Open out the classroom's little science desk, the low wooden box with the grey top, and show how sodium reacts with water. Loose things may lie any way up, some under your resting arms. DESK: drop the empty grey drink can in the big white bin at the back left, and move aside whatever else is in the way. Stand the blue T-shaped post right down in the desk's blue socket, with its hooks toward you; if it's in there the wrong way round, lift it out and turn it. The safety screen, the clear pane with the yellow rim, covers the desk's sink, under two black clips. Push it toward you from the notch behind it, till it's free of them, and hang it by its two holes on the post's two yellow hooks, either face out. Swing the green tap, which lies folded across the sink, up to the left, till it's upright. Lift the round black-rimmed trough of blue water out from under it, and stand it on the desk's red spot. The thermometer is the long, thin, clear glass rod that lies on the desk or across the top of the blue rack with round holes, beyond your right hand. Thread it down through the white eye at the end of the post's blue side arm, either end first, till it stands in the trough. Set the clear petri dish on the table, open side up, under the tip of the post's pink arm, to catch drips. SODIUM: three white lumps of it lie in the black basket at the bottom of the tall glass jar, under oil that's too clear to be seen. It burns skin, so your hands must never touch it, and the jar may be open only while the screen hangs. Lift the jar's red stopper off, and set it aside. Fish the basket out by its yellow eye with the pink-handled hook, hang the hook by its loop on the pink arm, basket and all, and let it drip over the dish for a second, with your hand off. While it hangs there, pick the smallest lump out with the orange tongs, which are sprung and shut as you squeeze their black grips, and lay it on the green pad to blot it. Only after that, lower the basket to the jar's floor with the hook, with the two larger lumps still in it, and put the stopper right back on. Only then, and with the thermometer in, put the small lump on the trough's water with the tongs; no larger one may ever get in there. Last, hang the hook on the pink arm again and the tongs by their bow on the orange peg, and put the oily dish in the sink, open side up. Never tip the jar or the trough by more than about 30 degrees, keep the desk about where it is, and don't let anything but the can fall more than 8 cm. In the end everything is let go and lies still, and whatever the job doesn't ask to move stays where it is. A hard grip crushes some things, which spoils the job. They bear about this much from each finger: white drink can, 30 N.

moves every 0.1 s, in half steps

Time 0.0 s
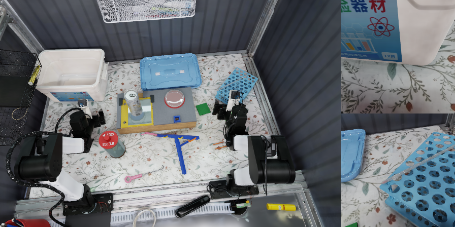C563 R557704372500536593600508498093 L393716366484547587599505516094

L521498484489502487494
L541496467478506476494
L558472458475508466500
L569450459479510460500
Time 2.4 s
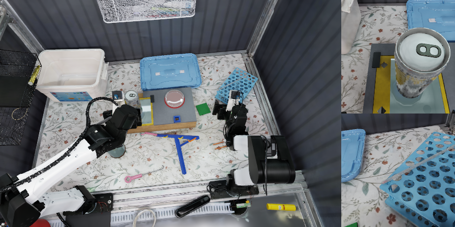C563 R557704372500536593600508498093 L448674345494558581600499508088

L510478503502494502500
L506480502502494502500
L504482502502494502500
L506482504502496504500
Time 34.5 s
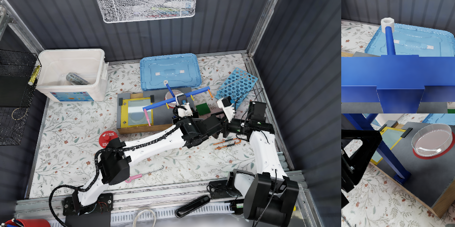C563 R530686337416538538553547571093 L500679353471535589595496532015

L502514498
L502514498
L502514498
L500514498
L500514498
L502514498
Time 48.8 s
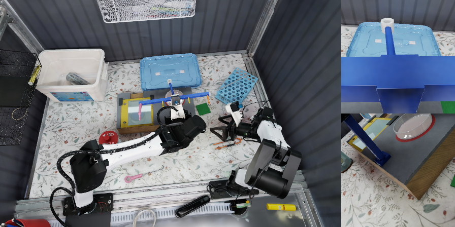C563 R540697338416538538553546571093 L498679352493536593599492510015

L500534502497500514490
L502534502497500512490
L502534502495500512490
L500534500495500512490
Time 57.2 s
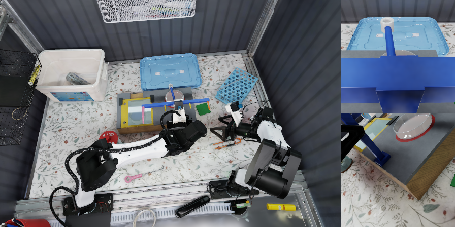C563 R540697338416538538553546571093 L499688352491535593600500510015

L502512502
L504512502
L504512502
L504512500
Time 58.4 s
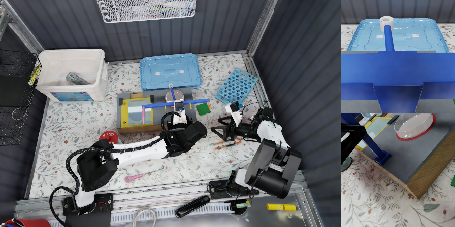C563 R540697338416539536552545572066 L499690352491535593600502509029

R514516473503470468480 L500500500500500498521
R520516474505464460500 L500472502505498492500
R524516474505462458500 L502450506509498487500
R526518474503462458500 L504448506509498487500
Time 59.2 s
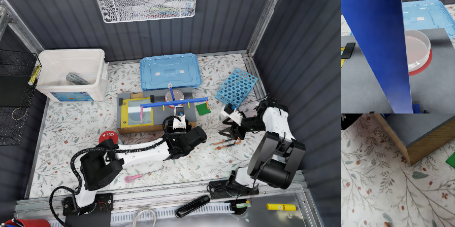C563 R547700335428568516539520590056 L498697348489540591599509508040

R528516474500462456500 L483406442513494483500
R530514476500462456500 L463388441516496481500
R524510480499472468500 L457392462516494481500
R522508482498476472500 L440404475515492483500
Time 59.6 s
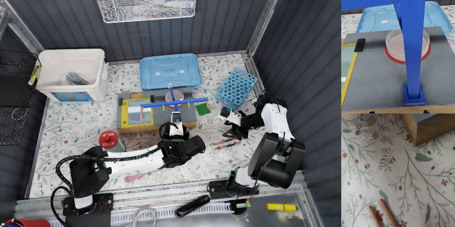C563 R551701333440580508528512595056 L495691339492540591600506506040

R522508482500476474500 L427422482515492487500
R521504484500474470500 L411434481513494491500
R521502486503474468500 L411424481513494487500
R523500486503472466500 L417418483515496485500
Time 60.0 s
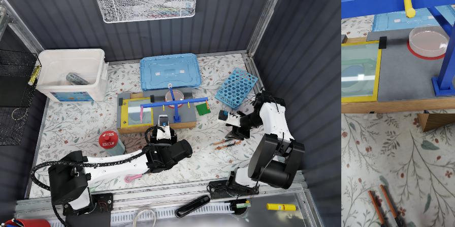C563 R553703332450586503518507598056 L482688334491540591600507506040

R523500486503474468500 L425424488513496487500
R527500486503474466500 L421432490513496489500
R529500486503472466500 L421438488511496491500
R527500488503474468500 L431444488511496491500
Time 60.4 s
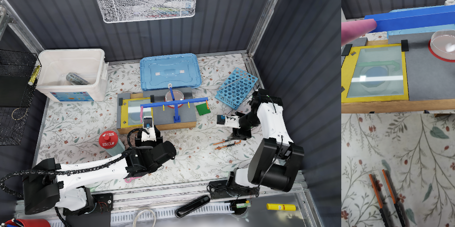C563 R555703330462593500507503600056 L469684331491538592600507507040

R527500488503474468500 L433444489509496491500
R527500488503476468500 L435448489509498493500
R525498490505476468500 L435454487506498495500
R523498494502482476500 L453458490506498495500
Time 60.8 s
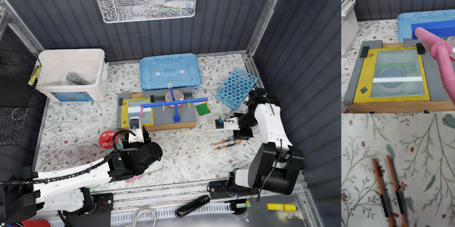C563 R558703329474597499497500600056 L459680329491537592600505508040

R521500494502482476500 L464462493507498493500
R523502494502482476500 L466466495507498493500
R519502493502482476500 L464466495507498491500
R519502493502484478500 L468462495507498489500
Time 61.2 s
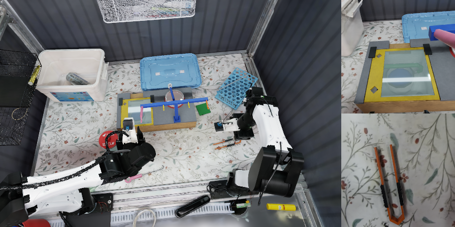C563 R559703329482598499489499599056 L455679328491537592600505508040

R519504493501486482500 L474464496507498489500
R517506493499488484500 L480468498507498491500
R517508489502484478500 L486470499507498493500
R519508487502476472500 L490472501507498493500
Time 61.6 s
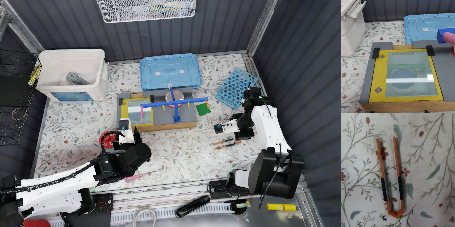C563 R560703328489599500483499599056 L452678327491537593600504508040

R515506485502476474500 L492472501507498493500
R513504489502480478500 L492472499507498493500
R511506493499486484500 L492470501507496491500
R511506493499492488500 L494472502505496492500
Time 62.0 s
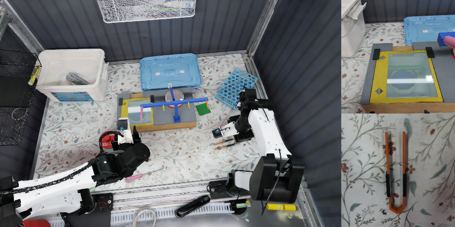C563 R560703327496600501475498597056 L452677327492536593600502508040

R510506495499494490500 L496480502504498494500
R510504495499496492500 L500484502
R508504497499496492500 L500484502504498496500
R508504497499496492500 L502488502
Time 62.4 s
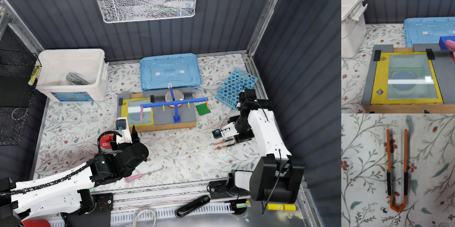C563 R561703327498600501474499597056 L451676327492536593600501508040

R506502496498496494500 L502490502
R506502498 L500492502
hold
hold
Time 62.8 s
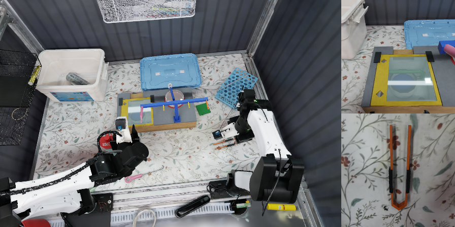C563 R562704327500600500473500596056 L451675327491535593600501509040

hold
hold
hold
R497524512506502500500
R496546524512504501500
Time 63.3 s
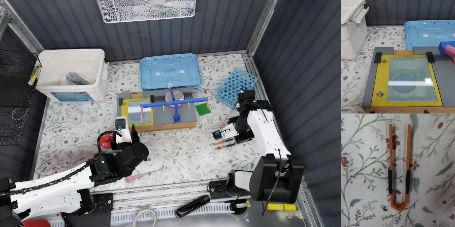C563 R562706327501600501473500596056 L451675327491534593600501509040

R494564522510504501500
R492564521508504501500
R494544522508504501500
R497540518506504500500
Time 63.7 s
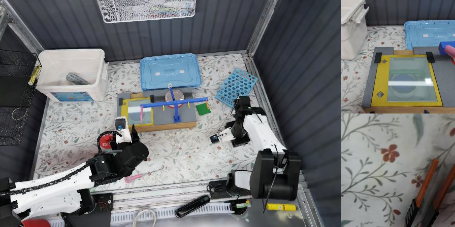C563 R561715327501600502473498596056 L451675327491534593600501509040

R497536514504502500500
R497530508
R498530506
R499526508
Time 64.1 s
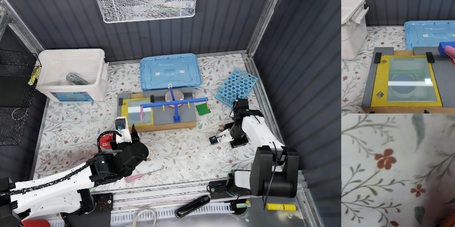C563 R561720327501600503473497596056 L451674328491534594600500509040

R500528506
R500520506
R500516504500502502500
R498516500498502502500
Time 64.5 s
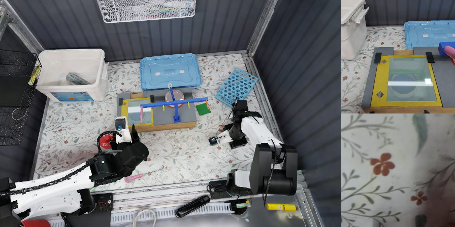C563 R561722328501600503473497596056 L451674328491534594600500509040

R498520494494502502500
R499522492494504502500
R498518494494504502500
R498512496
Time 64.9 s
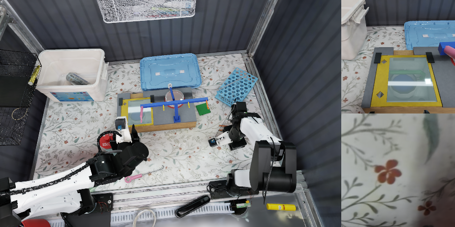C563 R561725326501600501473499596056 L451674328491534594600500509040

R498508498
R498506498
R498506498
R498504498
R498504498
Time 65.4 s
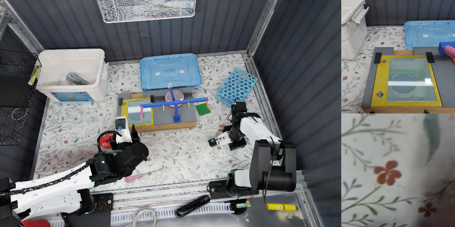C563 R561725326501600501473500596056 L451675328491534594600501509040

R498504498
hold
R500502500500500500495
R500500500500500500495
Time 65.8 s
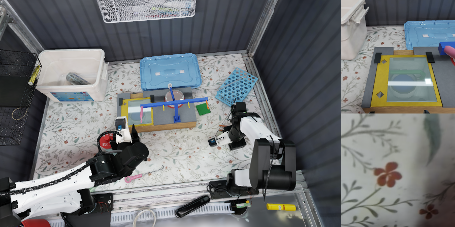C563 R561726326500600500474500597053 L451675328491534594600501509040

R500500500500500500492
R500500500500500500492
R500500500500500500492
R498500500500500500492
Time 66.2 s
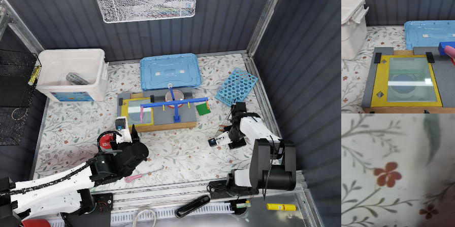C563 R561726326500600500474500597043 L451675328491534594600501509040

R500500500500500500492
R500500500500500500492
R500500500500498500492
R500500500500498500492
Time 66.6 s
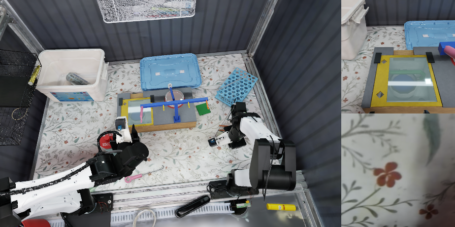C563 R561726326500600500474500597029 L451675328491534594600501509040

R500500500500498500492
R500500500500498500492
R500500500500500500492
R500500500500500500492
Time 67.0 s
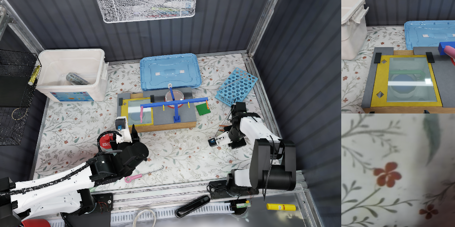C563 R561726326500600500474500597018 L451675328491534594600501509040

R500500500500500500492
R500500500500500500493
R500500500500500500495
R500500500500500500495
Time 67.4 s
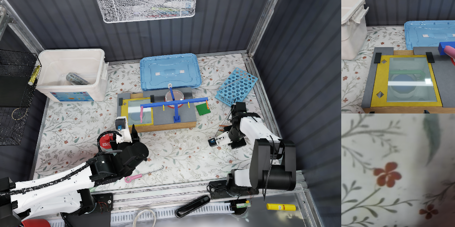C563 R561726326500600500474500597006 L451675328491534594600501509040

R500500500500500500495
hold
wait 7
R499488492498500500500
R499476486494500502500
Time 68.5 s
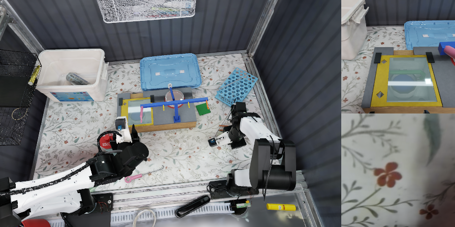C563 R561726326500600499474501597000 L451675328491534594600501509040

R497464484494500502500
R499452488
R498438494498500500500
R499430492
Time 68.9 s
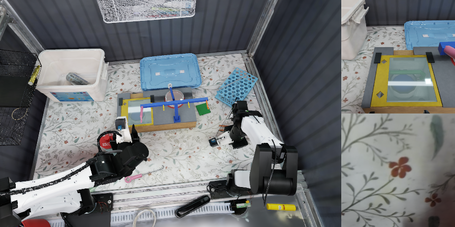C563 R561721324500600497474503597000 L451675328491534594600501509040

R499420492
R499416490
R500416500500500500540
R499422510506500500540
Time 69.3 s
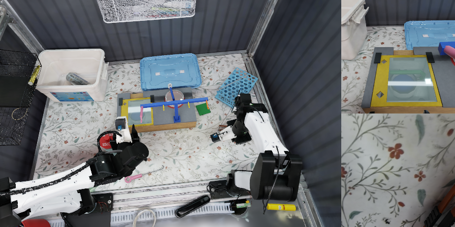C563 R561709326501600499474501596028 L451675328491534594600501509040

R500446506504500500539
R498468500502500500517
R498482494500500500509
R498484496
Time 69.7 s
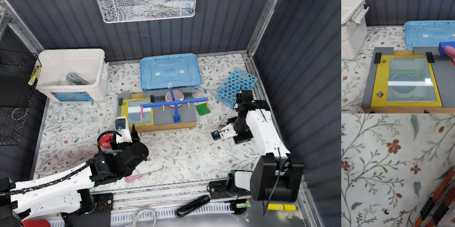C563 R561705326501600499474501596055 L451675328491534594600501509040

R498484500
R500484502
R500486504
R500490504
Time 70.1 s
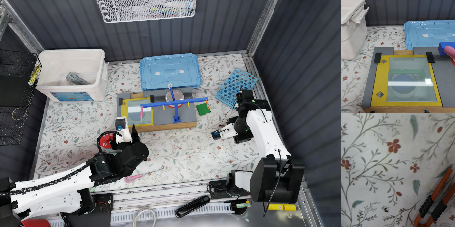C563 R561704326501600500473500596055 L451675328491534594600501509040

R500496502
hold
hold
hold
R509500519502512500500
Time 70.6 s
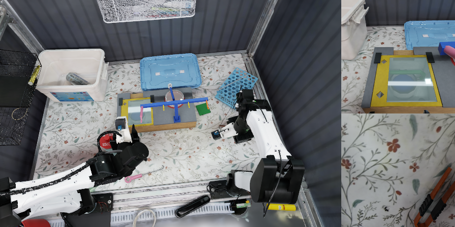C563 R561703326501600500474500597055 L451675328491534594600501509040

R517500536502524502500
R530500555502536502500
R535504561500540502500
R528506550502534502500
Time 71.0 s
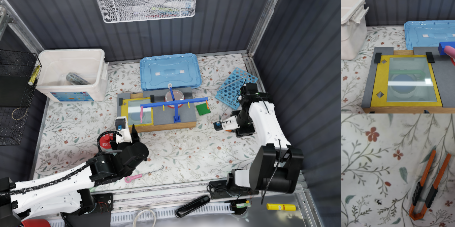C563 R564702333501600500489500599055 L451675328491534594600501509040

R523506544502528502500
R519506538502524502500
R519506538502522502500
R518508532500520502500
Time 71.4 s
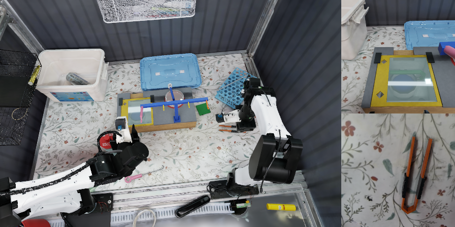C563 R567702339501600500500500600055 L451675328491534594600501509040

R514508525500516502500
R512506521500512500500
R512506521502510500500
R514506521502508500500
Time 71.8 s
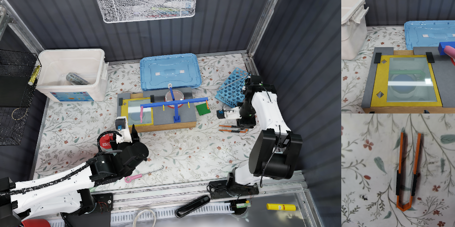C563 R568702341501600500505500600055 L451675328491534594600501509040

R516508521500508502500
R514508519500508502500
R511508515500506502500
R505508508
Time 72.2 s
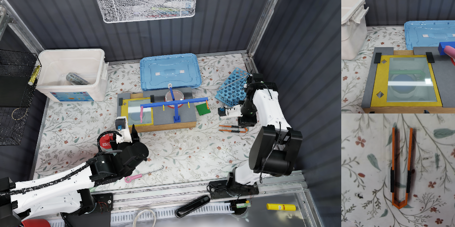C563 R570702343501600500508500600055 L451675328491534594600501509040

R504508506
R504508506
R504508506
R504508506
R502504506
